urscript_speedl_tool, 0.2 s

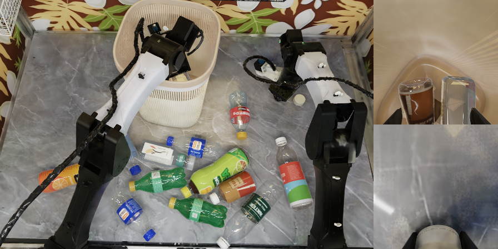R 311 896 522, 8 99 9, 67 -12 73, 39. L -56 788 544, -13 87 48, 93 -6 37, 69. Camera 912, 1 91 42, 100 -1 0

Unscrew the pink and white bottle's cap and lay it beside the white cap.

speedl(in_tool([0.000, 0.000, 0.000, 0.00, 0.00, 0.00]), a=5) # right
rq_move(255) # right
speedl(in_tool([0.001, -0.001, -0.001, 0.00, 0.00, 0.00]), a=5) # left
rq_move(66) # left
